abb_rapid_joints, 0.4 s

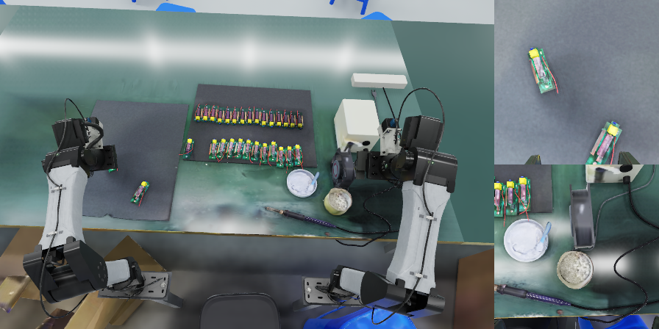R joints -13 76 98 -84 -6 -10, 273 -354 316, 49 -1 -87, -1 -100 0, 92. L joints 18 77 70 -50 4 7, 331 408 210, 54 11 -83, 18 -98 -2, 51. Camera -111 -15 981, 49 0 -87, 3 -100 2
T_ROB_R: MoveAbsJ [-12.5,75.9,98.0,-83.5,-5.8,-10.5], vmax, fine, tool0;
T_ROB_R: g_MoveTo 92.2;
T_ROB_L: MoveAbsJ [18.4,77.0,70.3,-49.8,3.7,7.4], vmax, fine, tool0;
T_ROB_L: g_MoveTo 51.1;

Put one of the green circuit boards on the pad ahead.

T_ROB_L: MoveAbsJ [22.0,89.8,56.0,-19.0,-1.9,-2.1], vmax, fine, tool0;
T_ROB_L: g_MoveTo 50.2;
